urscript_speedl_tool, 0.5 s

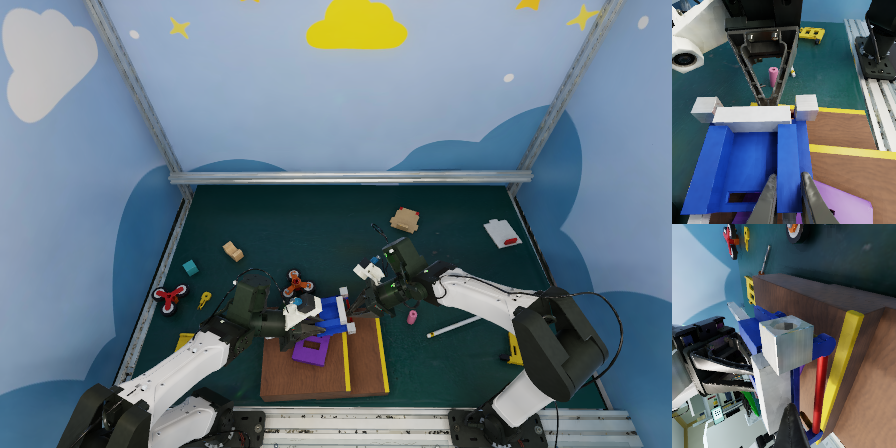R 26 761 347, -83 53 -17, 53 84 5, 0. L -47 766 317, 88 46 15, 17 -1 -99, 15. Camera 892, -1 78 63, 100 1 0

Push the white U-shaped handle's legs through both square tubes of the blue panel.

speedl(in_tool([-0.001, 0.001, 0.000, 0.00, 0.00, 0.01]), a=5) # right
rq_move(255) # right
speedl(in_tool([-0.001, -0.001, 0.000, 0.00, 0.00, 0.00]), a=5) # left
rq_move(255) # left
